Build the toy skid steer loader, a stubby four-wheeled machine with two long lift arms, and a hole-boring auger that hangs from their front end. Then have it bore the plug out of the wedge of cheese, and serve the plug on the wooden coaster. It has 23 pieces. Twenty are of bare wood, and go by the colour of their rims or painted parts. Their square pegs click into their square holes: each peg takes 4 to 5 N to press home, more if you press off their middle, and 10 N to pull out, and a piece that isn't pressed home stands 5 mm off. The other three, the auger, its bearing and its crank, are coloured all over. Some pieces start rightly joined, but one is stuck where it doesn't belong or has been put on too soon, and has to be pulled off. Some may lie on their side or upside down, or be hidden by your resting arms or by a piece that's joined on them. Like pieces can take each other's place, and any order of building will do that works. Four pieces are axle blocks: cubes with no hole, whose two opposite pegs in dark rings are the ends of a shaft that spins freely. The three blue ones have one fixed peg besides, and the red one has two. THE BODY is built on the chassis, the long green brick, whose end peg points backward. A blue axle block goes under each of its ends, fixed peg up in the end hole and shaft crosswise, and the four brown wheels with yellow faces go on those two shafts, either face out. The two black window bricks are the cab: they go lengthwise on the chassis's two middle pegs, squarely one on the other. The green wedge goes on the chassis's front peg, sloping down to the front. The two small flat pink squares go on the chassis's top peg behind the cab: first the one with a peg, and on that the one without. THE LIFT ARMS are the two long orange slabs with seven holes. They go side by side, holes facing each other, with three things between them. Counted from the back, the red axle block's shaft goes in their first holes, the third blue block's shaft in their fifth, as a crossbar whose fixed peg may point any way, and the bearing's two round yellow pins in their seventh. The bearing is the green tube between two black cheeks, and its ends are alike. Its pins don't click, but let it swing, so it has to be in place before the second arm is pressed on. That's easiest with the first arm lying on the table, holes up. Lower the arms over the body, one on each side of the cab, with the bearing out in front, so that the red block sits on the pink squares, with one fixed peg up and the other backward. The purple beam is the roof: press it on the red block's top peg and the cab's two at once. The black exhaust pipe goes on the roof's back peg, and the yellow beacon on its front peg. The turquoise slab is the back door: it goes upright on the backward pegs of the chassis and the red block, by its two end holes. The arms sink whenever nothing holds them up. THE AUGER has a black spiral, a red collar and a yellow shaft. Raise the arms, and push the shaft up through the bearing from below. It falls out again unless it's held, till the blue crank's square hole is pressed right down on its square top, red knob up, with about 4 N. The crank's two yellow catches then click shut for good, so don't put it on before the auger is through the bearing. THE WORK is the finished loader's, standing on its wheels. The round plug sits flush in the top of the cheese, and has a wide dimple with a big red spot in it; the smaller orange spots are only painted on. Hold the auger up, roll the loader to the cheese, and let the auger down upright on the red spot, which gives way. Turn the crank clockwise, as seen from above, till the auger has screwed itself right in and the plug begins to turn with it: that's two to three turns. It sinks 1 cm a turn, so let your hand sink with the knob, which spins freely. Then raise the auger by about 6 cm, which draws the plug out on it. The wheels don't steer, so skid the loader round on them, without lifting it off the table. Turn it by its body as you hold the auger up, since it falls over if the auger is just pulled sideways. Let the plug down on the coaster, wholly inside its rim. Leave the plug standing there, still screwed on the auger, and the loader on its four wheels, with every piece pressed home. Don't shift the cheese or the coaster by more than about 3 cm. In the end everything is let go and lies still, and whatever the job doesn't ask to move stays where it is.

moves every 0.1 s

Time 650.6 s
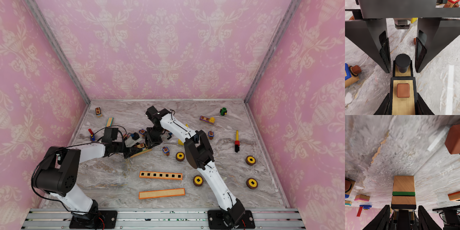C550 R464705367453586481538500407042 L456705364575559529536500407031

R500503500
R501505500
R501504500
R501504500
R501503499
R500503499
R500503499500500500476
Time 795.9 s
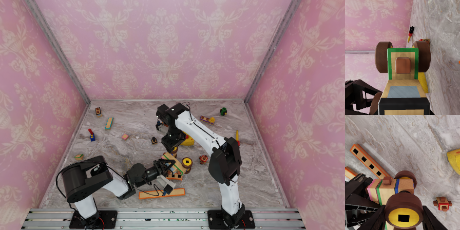C550 R500680349493599492570511571051 L503689334588510546492599493031

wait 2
R500502500
R499503500
R499504500
R499504500
R499506500
R499507500
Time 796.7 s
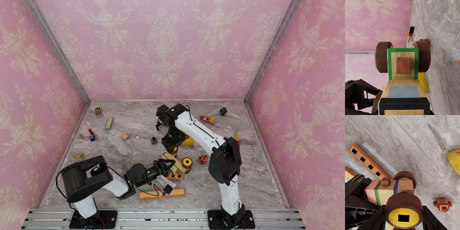C550 R500681349493599492570510571051 L503689334588510546492599493031

R499506500
R499503500
hold
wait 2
R500503499500500500508 L500497500501500499508
R500506499 L501494501
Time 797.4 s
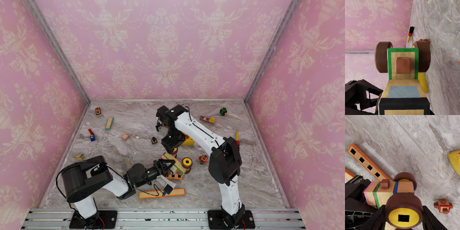C550 R500683348493599492570510571051 L503689334588511546492599493031

R500508499 L501491501502500497500
R500509499 L502487501503500496500
R500510499 L502484501504500495500
R500510499 L502483501504500495500
R500509499 L502483502504500495500
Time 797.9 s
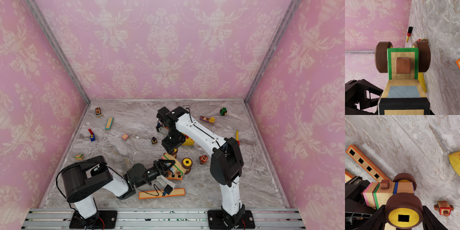C550 R500684348492599494570510571051 L502690334588512546491599492031

R500508498498501498500 L502482502504500495500
R500507498498501498500 L502482502504500494500
R500507498 L502481501504500494500
R501507498 L502481501504500494500
R501507498 L502482501504500494500
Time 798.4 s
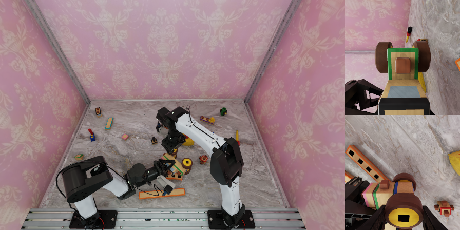C550 R500684348492600494570510570051 L502690334588512546491599492031

R501506498 L502482502505500494500
R500505499 L502482502505500495500
R500505499 L502482501505500495500
R500504499 L502483501504500495500
R500504500 L502484501504500495500
R499504500 L501484501504500495500
R499504499 L501485501504500495500
R499503499 L501485501504500495500
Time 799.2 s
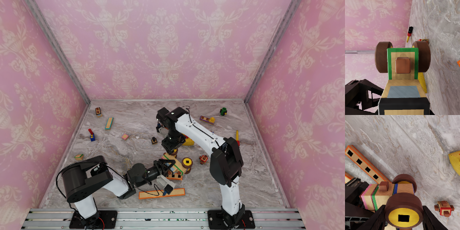C550 R500685349493600494571509570051 L503690334588512546491599492031

R499503499 L501485501504500495500
R499502500 L501485500504500495500
L501484501504500495500
L501483501504500495500
L501483501504500494500
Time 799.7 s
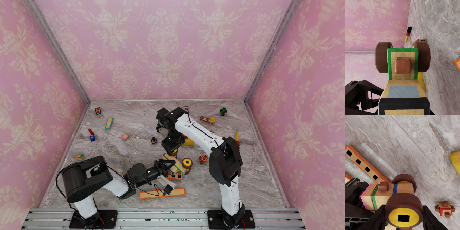C550 R500686349493600493571509570051 L503691334588513546490599491031

L501482500504500494500
L501482501505500494500
R500499500500500500509 L501491501502500497490
R500500500 L500500500500500500490
R500500500500500500524
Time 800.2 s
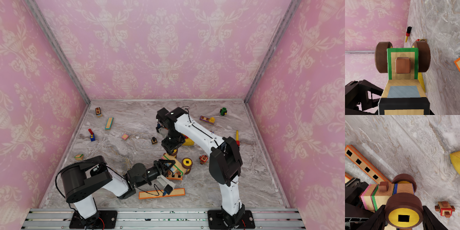C550 R500686349494600493571509570056 L503690334588513546490599492031

R500500500500500500524
R499498500500500501513 L500503500
R498498499 L500502500
R498498498
R498498498
R498498499
R498498498
R499498499
R499498499
R499490499
R500483500
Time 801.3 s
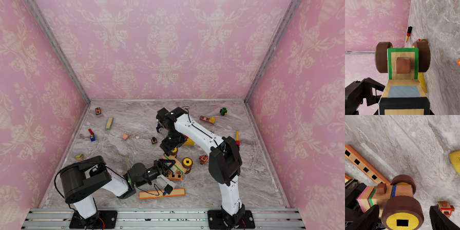C550 R500686349494600493571510570074 L503689334588512546491599492031

R501476501
R502473503 L498506499
R505470504 L497513498497500503490
R508467505 L496520498496500506490
R511463506509505498500 L485520504488496508490
